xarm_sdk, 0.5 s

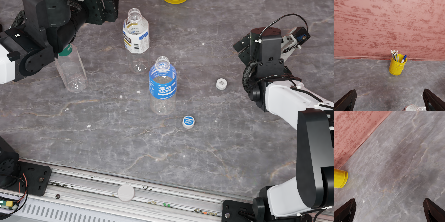R 395 -247 102, 81 -7 -58, -42 -76 -50, 91. L 376 145 270, 96 -17 -20, -13 -98 17, 91. Camera -171 -105 847, 44 8 -90, 18 -98 1
right.set_servo_cartesian([395.0, -246.5, 102.2, -139.4, -39.9, -57.9])
right.set_gripper_position(850)
left.set_servo_cartesian([375.7, 145.0, 269.5, 140.3, -74.6, 30.9])
left.set_gripper_position(850)

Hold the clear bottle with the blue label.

right.set_servo_cartesian([389.4, -217.8, 109.7, -135.3, -22.7, -68.0])
left.set_servo_cartesian([289.7, 82.3, 267.2, 125.9, -79.1, 43.3])
